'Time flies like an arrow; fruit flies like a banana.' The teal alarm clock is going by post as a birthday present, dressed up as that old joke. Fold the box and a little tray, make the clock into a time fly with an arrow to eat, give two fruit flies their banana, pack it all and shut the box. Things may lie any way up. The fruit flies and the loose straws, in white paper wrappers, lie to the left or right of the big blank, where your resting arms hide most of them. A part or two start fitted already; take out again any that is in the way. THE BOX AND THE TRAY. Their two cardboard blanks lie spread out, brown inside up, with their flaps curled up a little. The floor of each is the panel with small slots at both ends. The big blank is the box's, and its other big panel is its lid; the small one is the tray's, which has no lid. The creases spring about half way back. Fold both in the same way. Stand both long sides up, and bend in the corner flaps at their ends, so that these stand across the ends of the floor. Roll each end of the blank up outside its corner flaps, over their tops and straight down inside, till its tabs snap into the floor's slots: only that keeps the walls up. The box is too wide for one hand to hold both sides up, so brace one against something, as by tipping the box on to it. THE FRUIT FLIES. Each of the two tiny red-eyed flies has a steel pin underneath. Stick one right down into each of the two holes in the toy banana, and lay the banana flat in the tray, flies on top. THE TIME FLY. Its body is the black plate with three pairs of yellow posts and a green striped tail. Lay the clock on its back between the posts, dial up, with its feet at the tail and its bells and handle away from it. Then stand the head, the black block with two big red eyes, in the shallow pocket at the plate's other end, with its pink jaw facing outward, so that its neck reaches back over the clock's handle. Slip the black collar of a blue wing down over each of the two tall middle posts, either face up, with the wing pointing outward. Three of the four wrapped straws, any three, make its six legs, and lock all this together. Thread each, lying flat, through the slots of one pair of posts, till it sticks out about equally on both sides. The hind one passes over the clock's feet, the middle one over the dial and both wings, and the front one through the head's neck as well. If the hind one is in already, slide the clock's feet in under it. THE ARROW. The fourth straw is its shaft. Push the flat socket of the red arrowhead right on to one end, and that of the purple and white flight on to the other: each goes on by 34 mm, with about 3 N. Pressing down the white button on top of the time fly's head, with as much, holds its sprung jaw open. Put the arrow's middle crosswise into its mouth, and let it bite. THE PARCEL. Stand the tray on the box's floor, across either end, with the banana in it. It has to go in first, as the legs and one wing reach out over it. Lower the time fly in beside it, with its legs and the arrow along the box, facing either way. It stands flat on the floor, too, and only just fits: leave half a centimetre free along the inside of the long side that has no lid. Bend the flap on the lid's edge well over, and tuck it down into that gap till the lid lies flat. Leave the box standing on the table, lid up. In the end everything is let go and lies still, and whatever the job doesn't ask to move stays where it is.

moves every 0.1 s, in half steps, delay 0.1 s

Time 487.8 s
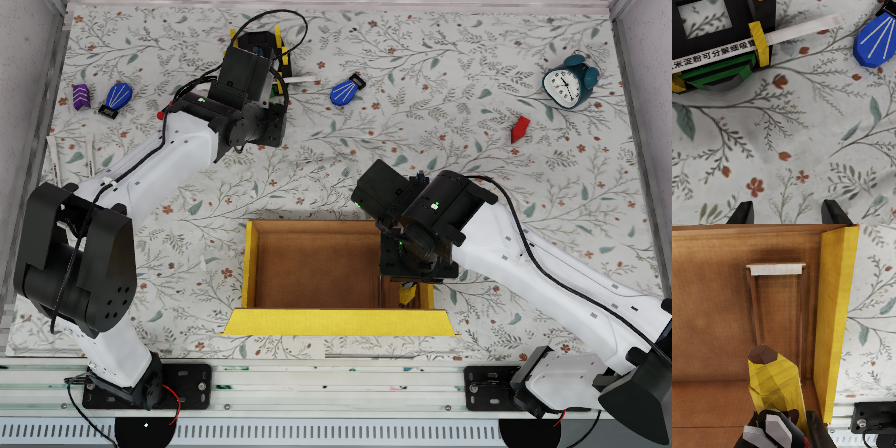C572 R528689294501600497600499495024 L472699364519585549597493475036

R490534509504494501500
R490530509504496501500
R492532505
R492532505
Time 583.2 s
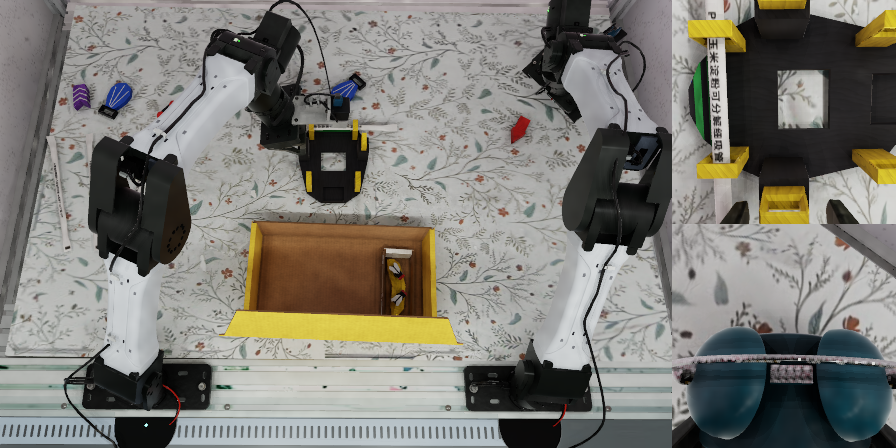C572 R609709386545584530559498419087 L487705357534594499498500400041

R498498506
R498498506
R496498505
R496498505
R496498505
R496498505
R496498505
R496498505
R496498505
R497498503
R497498503
R497498503
R497500503
R494498504503498503500
R493498506502498505500
R494500504
R494498504
R497498503
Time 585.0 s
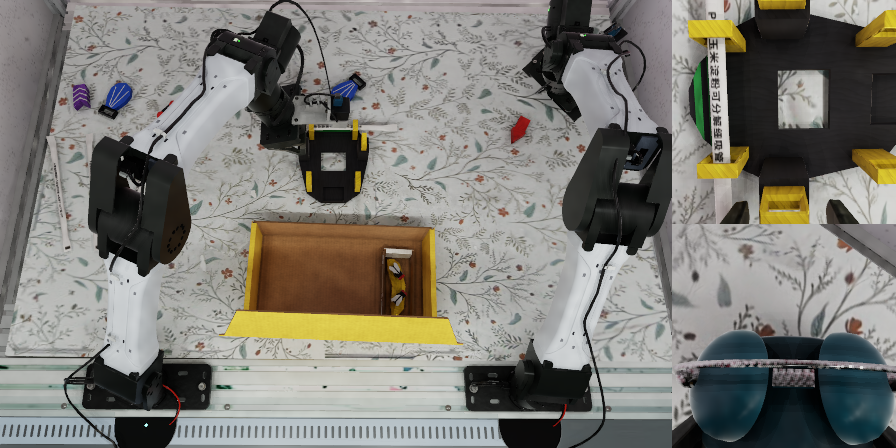C572 R609709387545584531559499419087 L487705357534594499498500400041

R497498501502498501500
hold
hold
hold
hold
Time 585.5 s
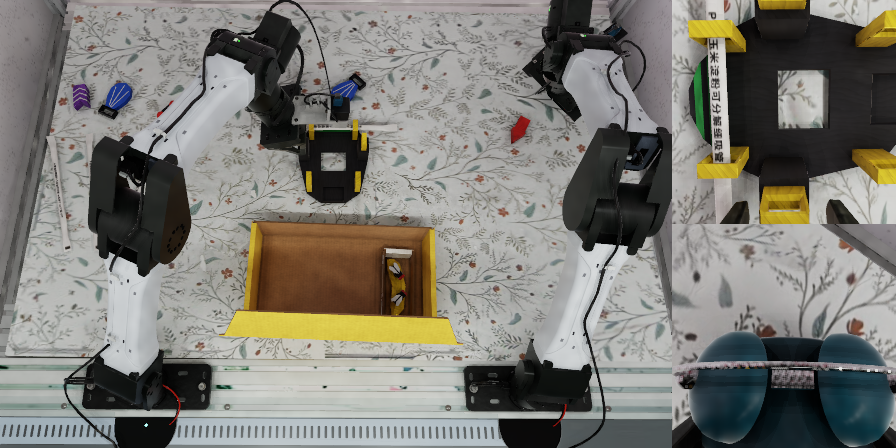C572 R609709387545584532559499419087 L487705357534594499498500400041

R496498499
R496496499
R497494501
R497492501
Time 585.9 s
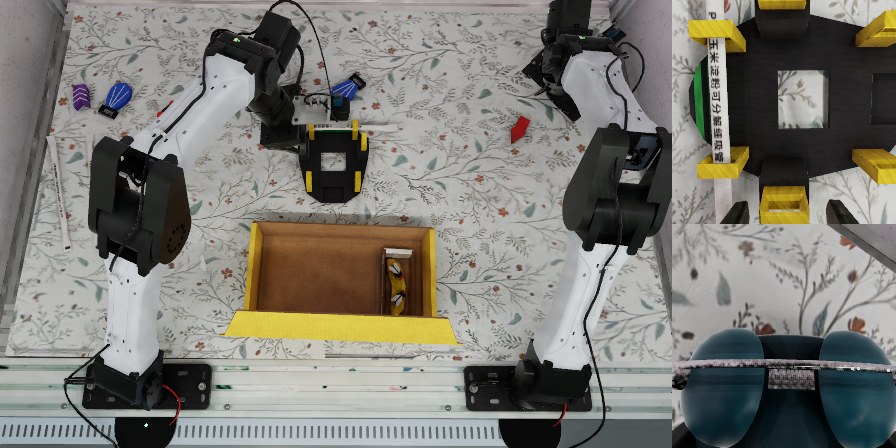C572 R609710387544584532559499420087 L487705357534594499498500400041

R497492501
R497492501
R497492501
R497492501
R497492501
R497488501
R497484501
R497484501
R497484501
R497488501
R499492502
R499490502
R499490502
R499490502
R499490502
R499490502
R499490502
R499492502
R499492502
R499492502
R499492502
R499492502
R499492502
R499492502
R499492502500500500491
R499492502500500500491
R499492502500500500482
R500492504503500499491
